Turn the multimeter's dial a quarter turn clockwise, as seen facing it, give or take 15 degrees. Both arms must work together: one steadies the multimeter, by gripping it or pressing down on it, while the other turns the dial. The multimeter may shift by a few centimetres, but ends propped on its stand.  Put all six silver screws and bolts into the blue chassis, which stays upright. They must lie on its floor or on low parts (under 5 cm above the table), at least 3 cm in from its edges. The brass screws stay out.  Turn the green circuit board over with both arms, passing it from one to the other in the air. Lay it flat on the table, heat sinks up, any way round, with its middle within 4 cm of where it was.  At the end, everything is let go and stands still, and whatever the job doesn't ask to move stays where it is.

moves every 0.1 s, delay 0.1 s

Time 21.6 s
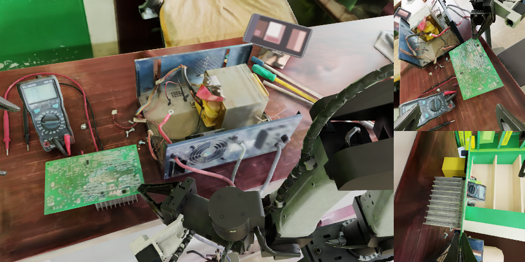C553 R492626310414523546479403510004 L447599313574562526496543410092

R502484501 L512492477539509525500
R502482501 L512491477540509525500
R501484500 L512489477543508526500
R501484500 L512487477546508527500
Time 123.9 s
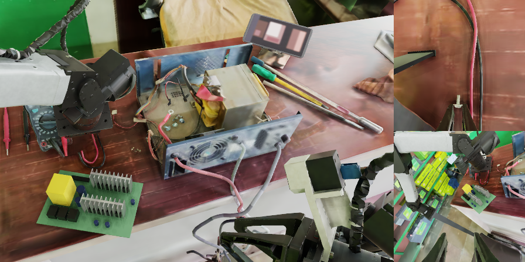C553 R522583279417535544556553564035 L455641354473588540592511538013

L501502500
L501502499
L501502499
L501501499
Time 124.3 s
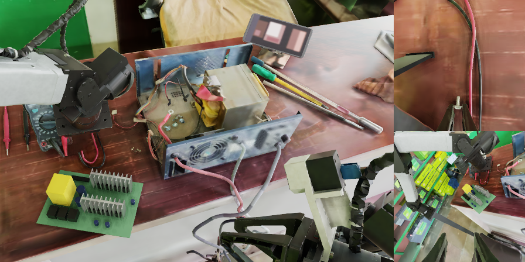C553 R522583279417535544556553564035 L455641355475588540592510537012

L501501498499500500495
L501502498499500500495
L501497499499500500495
L501493499
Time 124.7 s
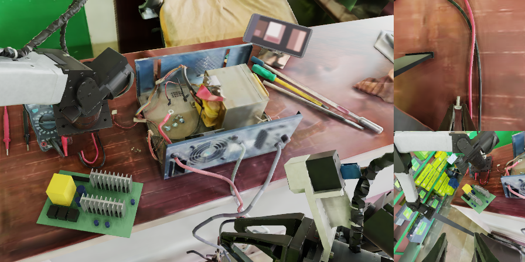C553 R522583279417535544556553564035 L455641355475588540593510537011

L504487498
L508481498500501500507
L510476500
L511471504
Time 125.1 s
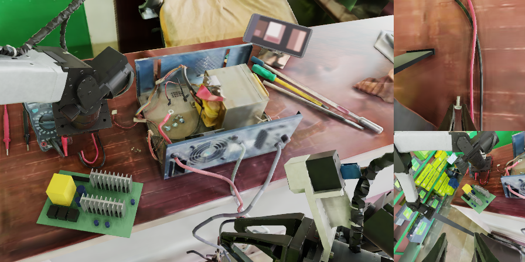C553 R522583279417535544556553564035 L456641354475589537593511536011

L509474505503499500500
L507480504503499500500
L505488501
L504491501
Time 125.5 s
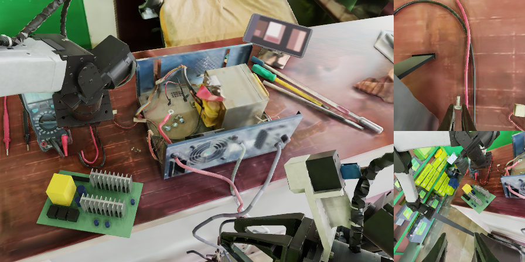C553 R522583279417535544556553564035 L457636355476590537593510536011

L505490502503500501500
L506490503503500500500
L505490503503499500500
L503493503503499500500
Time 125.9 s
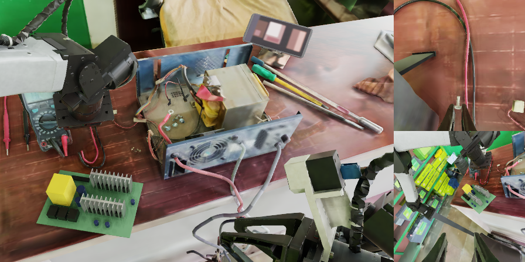C553 R522583279417535544556553564035 L458635354476590537593510535011

L499496502
L497498502
L497498502
L498498501
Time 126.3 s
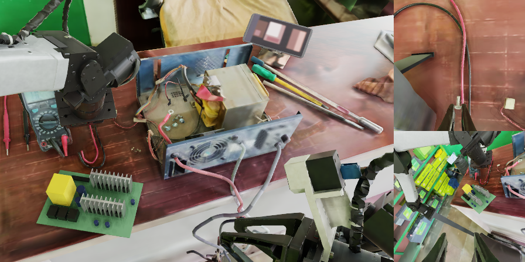C553 R522583279417535544556553564035 L458634355476589539593509536011

hold
hold
hold
hold
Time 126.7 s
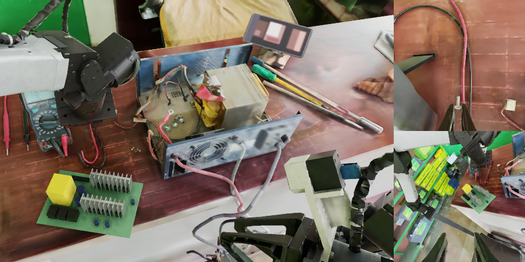C553 R522583279417535544556553564035 L458634355475589539593510536011

L508498501501507498500
L516496502502514495500
L532493502503528490500
L548489503503539485500
L560484507505548481500
L566483511506552479500
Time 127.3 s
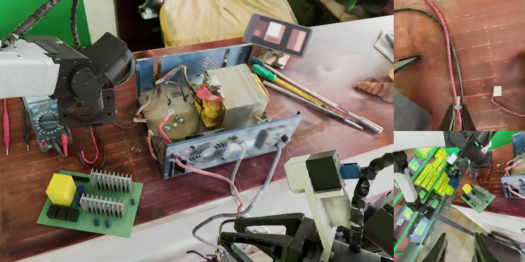C553 R522583279417535544556553564035 L463633355490589543599504516011

L569484509506555478500
L570484507506557478500
L570483505506558478500
L569482506507558477500
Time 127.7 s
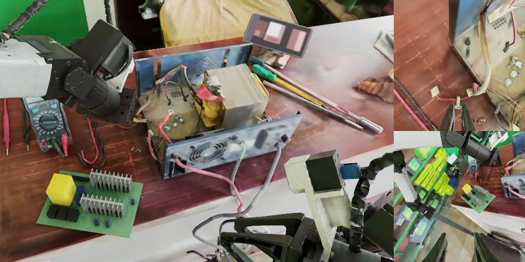C553 R522583279417535544556553564035 L481629356527587542594486468011

L567486506507556478500
L562494499505554479500
L552500493503549482500
L544503489501545484500
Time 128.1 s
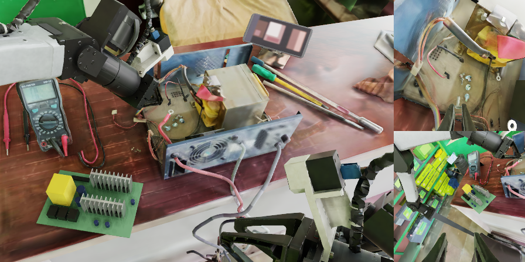C553 R522583279417535544556553564035 L499623361559576527564475428011

L533506487500537487500
L524510487499530489500
L515522485497522492500
L510532487497518493500
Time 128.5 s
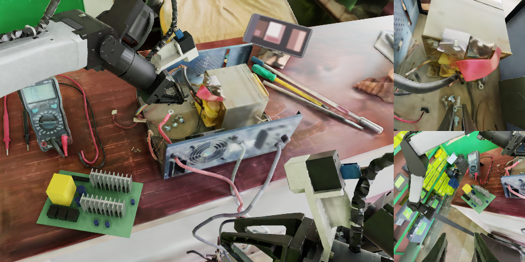C553 R522583279417535544556553564035 L509622361572569509537474411011

L506535490497513495500
L505532493497509495500
L504521496498507494500
L504513497499506494500
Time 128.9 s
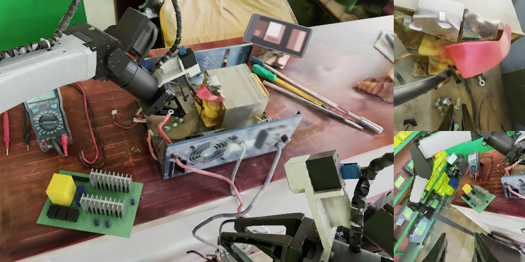C553 R522583279417535544556553564035 L510630358573569502529471409011

L504510498499506494500
L504510498499505494500
L504510498498505494500
L503511497498505494500
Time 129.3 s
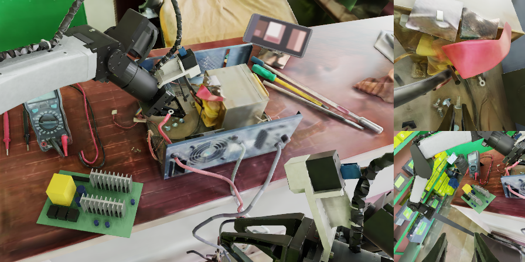C553 R522583279417535544556553564035 L511630358573568502528472408011

L503511497498504496500
L502508497498503497500
L502503497499502498500
L502499498
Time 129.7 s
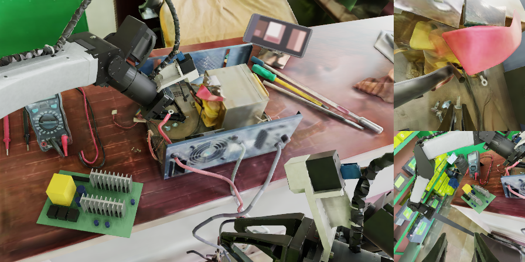C553 R522583279417535544556553564035 L511633358576565498524469408011

L501497499
L500497500
L500498500
L500498500
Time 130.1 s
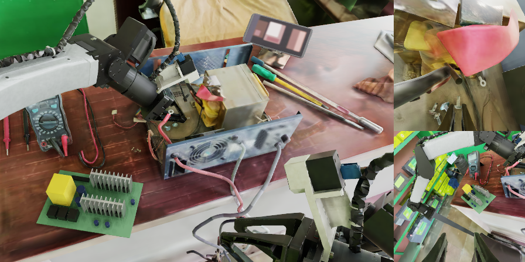C553 R522583279417535544556553564035 L511633358576564497523469408011

L500498500
L500498500
L500498500
L500498500
L499498500
L500498500500500500514
L500498500500500500508
hold
L500498500
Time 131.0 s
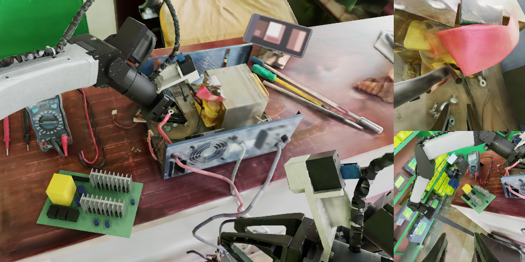C553 R522583279417535544556553564035 L511633357576564497523469408020

L500498500
L500498501
L500498501
L492491501
L485485501
L467471501501499501500
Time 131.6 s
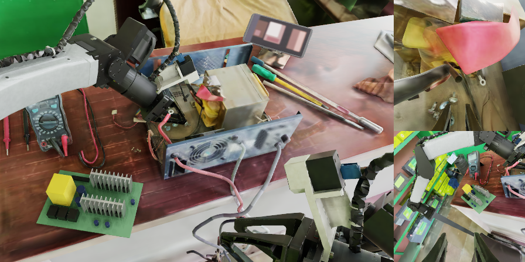C553 R522583279417535544556553564035 L511634357576565497523468408019

L452455502503499501500
L443443503505498502521
L441440503507498503521
L448451499506498504511
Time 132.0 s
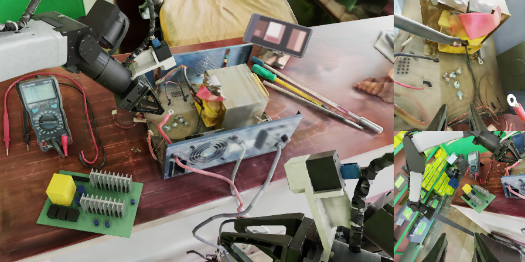C553 R522583279417535544556553564035 L496623359574567500528469409034

L455467495504499506500
L466483493502500506500
L474492494501500506500
L483497495501500505500
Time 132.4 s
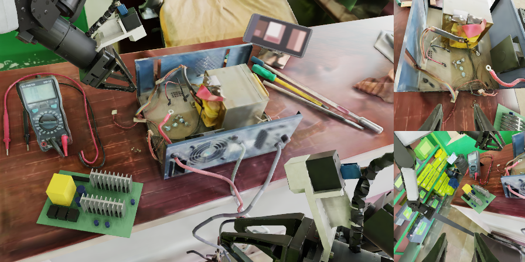C553 R522583279417535544556553564035 L483611359572569505530475408039

L490497496501500503500
L494496497
L496494498
L496493499
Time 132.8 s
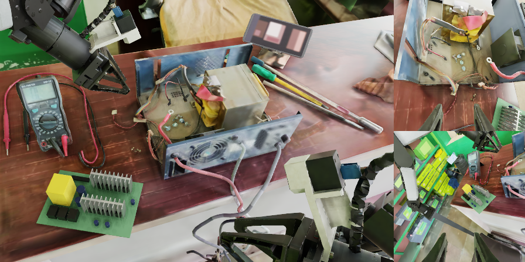C553 R522583279417535544556553564035 L481612358571571504530474408039

L496493499
L496494499
L497496500
hold
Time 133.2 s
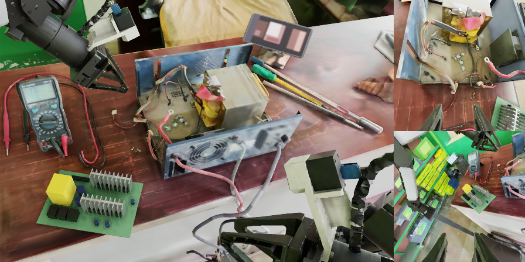C553 R522583279417535544556553564035 L480610358571571505530476408039

L499503500
L500503500
L500502500
hold
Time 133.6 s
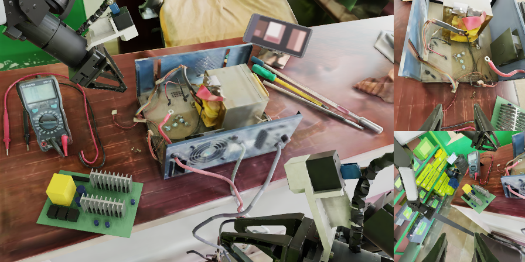C553 R522583279417535544556553564035 L479610358570571505531476408039

hold
hold
hold
hold
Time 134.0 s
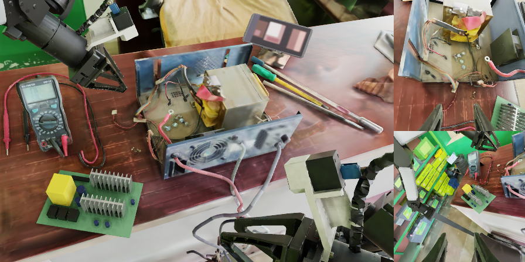C553 R522583279417535544556553564035 L479610358570571505531476408039

hold
hold
hold
hold
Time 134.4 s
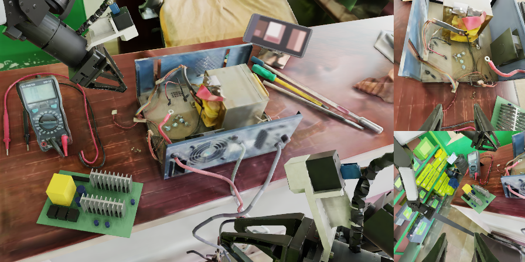C553 R522583279417535544556553564035 L479610358570571505531476408039

hold
hold
hold
hold
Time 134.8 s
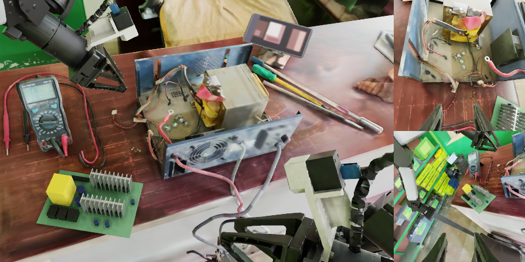C553 R522583279417535544556553564035 L479610358570571505531476408039

done
